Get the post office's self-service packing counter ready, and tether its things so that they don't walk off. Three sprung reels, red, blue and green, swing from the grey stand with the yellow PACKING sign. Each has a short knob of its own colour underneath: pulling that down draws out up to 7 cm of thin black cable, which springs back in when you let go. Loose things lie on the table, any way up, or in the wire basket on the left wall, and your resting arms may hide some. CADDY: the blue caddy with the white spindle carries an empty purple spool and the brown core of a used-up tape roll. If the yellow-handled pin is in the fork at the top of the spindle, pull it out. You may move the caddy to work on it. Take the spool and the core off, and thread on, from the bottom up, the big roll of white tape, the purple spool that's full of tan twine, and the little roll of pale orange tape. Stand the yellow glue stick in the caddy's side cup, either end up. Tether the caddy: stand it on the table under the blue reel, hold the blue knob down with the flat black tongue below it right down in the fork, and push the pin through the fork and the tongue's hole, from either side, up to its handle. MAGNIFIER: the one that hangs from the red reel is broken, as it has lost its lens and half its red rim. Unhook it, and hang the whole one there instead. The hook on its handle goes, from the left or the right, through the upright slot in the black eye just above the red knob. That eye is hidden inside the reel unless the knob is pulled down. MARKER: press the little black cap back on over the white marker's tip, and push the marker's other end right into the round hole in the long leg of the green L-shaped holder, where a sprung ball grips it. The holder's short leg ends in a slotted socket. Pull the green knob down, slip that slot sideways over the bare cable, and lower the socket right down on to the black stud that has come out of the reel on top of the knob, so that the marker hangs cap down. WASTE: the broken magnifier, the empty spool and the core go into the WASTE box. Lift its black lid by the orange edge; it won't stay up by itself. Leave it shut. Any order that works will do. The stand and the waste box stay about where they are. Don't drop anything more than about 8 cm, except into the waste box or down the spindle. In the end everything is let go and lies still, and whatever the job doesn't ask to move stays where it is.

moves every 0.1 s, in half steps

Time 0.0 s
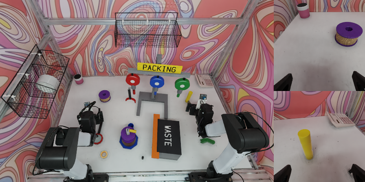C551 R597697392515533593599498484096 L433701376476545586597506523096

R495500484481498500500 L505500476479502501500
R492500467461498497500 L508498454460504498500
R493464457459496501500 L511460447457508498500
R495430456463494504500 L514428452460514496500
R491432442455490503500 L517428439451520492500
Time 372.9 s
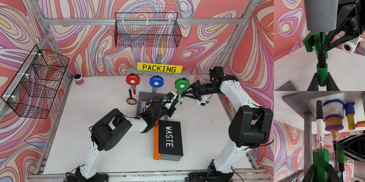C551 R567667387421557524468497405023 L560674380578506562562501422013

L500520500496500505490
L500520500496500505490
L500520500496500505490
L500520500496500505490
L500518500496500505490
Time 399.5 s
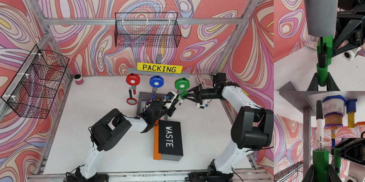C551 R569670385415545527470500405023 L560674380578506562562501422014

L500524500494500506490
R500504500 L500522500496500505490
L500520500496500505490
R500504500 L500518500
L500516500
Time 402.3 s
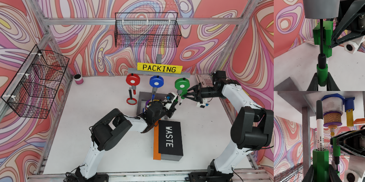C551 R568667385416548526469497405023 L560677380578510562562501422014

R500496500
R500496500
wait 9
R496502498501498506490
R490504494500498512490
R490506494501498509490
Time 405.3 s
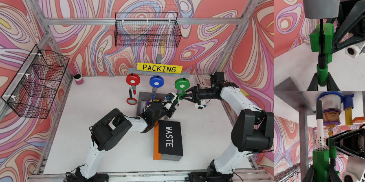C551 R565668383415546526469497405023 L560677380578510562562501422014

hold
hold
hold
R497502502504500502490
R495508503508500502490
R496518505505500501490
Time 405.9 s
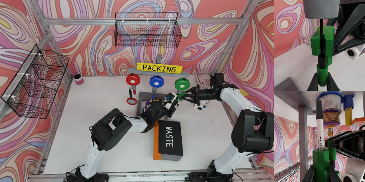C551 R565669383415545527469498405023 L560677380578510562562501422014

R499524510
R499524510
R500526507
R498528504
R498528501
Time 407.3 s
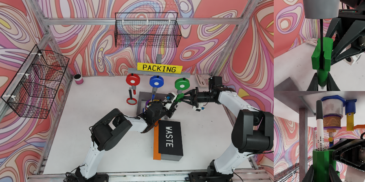C551 R565673383415544528469500405023 L560677380578510562562501422014

R498510501
R501508502
R501508502
R501506502
R501506502
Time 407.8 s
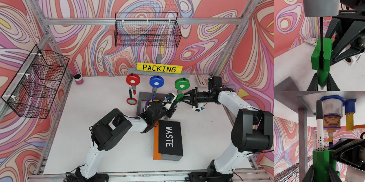C551 R564674383414544527469499405023 L560677380578510562562501422014

R501506502
R501504502
R503504501
R501504502
R503504501
R503504501
R503504501
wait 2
L503496501
L503496501
L501496502
L501496502
R501478497496500498490 L504466502502500496490
R500454493495500499490 L506436503504500495490
R501444497 L504430502
R497442499503500501490 L499432498501500497490
R496456498505498504490 L497450495498502501490
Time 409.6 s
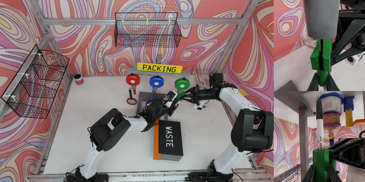C551 R565670384416547526469496405023 L560673381578509562562501422013

R496466498506498503490 L497464495
R497470499508498502490 L498468497
R497472499508500502490 L499468498
R499472498508500502490 L501470497499500498514
R497474499508500502490 L500470496499500498512
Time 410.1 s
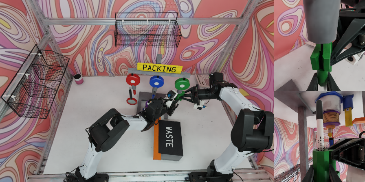C551 R565669383415547526469496405023 L560673380578512562562501422020

R497474499508498502490 L501470497499500498510
R500476500506500503490 L499460498503500494500
R500484500 L500456500507500491500
R501492497 L503464501507500491500
L483482491507500491500
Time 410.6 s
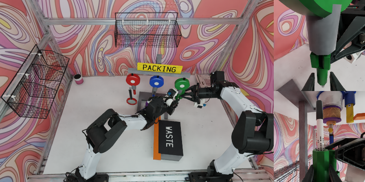C551 R564665384415545527469499405023 L560670380578512562562500422025

L463496485506500494500
R502504499498500501514 L451506473503500498500
R502506499500500500513 L452512466500500500500
R529502485497498499511 L458508469
R553498471494496501500 L463508473
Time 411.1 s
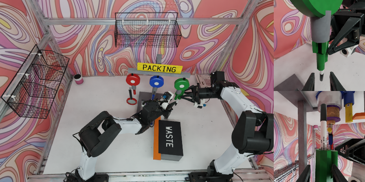C551 R566665382415545527470499405035 L553669374578511562562500422025

R565484473497498502500 L474500483
R564468483501500502500 L482494490
R533470485 L488498495
R509474488500496507500 L491512496
R497488490498494508500 L492524498
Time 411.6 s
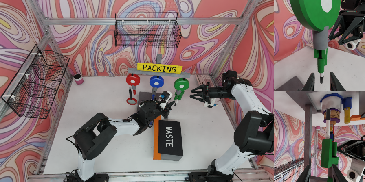C551 R576661381417547530467502405035 L551664373578508562562500422025

R496492493496496509500 L492528498
R496490498498496508500 L492530498
R498492501500498507500 L492530498
R498492504500498507500 L492526498
R498494504500498507500 L495520499
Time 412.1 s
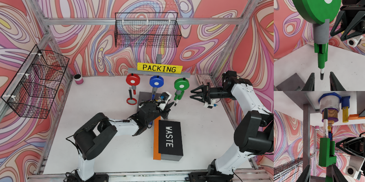C551 R575660380416547528469500405035 L550667373578510562563500422025

R499494503500498507500 L498510501
R500496500 L500506500
L502504499
L502504499
L502504499
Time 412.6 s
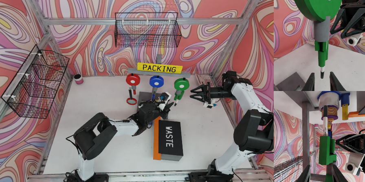C551 R575660380415544527469499405035 L550667373578510562562500422025

L502504499
L502504499
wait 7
L501504502
L501504502
L501504502
hold
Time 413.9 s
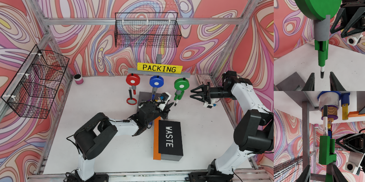C551 R575660380415544527469499405035 L550668373578510562562500422025

hold
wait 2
R504506491514488485500 L463524485488500514500
R508512479531476470500 L428552468474498527500
R509508472544466460500 L384544453469498534500
R505506465549460457500 L360508448474496534500
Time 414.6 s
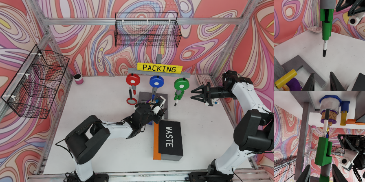C551 R576660379416549525480515403035 L538675368574527561564499423025

R501500462553456457500 L353482443479498527500
R497496460558454457500 L351486437479498527500
R499502454556454458500 L354506430473502530500
R498506450554452459500 L356520425470502532500
R500508449553452457500 L360506425472506528500
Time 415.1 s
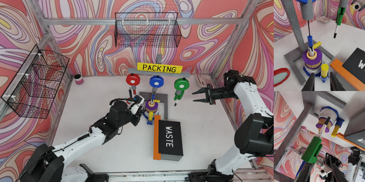C551 R577660374422559523510548413035 L509666360568540562568499426025

R501512451552452458500 L364490423475508524500
R504508460557452455500 L368492418475510524500
R507504468563452453500 L374496412472512523500
R507502468564454455500 L377488414475512521500
R508502467561454454500 L378482416479510519500
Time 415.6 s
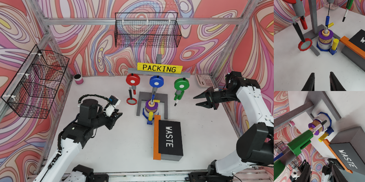C551 R578660367430567525542567439035 L479660351559552561572500430025

R508502470561454454500 L383482427480506517500
R507502473561454454500 L391484437479504515500
R506504471561452454500 L412486450480502509500
R507502473561452454500 L431482457485502506500
R513500474561456454500 L457492463488502500500
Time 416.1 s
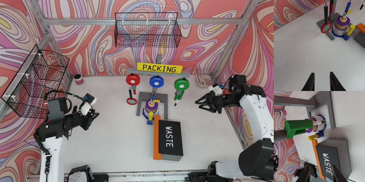C551 R580659361438572533569569478035 L454655348547562563579503439025

R519500477561458454500 L474494469492500498500
R519500477561458454500 L494496471495504496500
R517500478561458454500 L509490476498506497500
R516500479561458454500 L516488479500508496500
R516500479560458453500 L517488481499506494500
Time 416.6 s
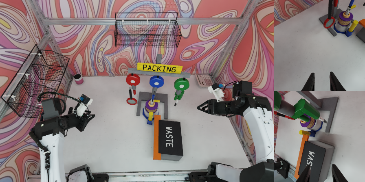C551 R581658355444572542583553520035 L450656346545564563580502440025

R509498481562456456500 L517488481499506494500
R506496478562456459500 L515488482499506494500
R505500476557458462500 L513488483500504496500
R504500475552460467500 L509492488
R501498478545466471500 L505498492
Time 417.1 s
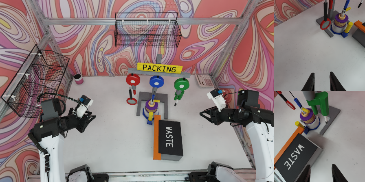C551 R582657349448568552582523552035 L452654344548562562578501438025

R500496481541470476500
R498494489534476480500
R502492496530482484500
R501496502522488490500 L498502504
R502498503515492494500 L498502504
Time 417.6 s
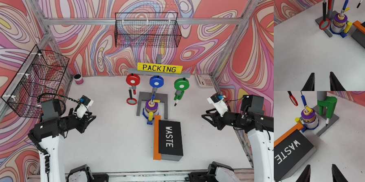C551 R583656346449564557577505564035 L452654344548563561578500438025

R498502504510494497500
R498502504508496498500
R498502504506498499500
R498502504506498499500
hold
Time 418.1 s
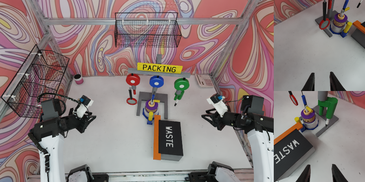C551 R583656346449564557576503565035 L452655344549563561578500438025

hold
hold
hold
hold
hold
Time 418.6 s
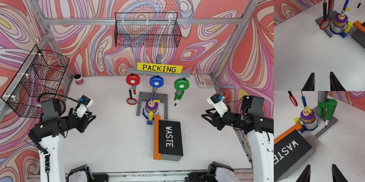C551 R583656347449563558576501565035 L452655344548562561578500438025

hold
hold
hold
hold
hold
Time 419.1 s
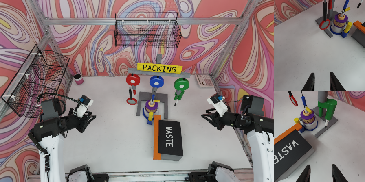C551 R583656347449563559576501565035 L452655344548562561578500438025

hold
hold
hold
hold
hold
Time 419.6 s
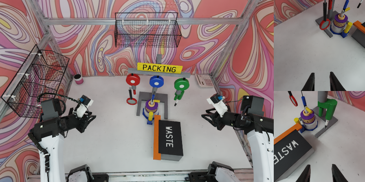C551 R583656347449563559576501565035 L452655344548562561578500438025

done
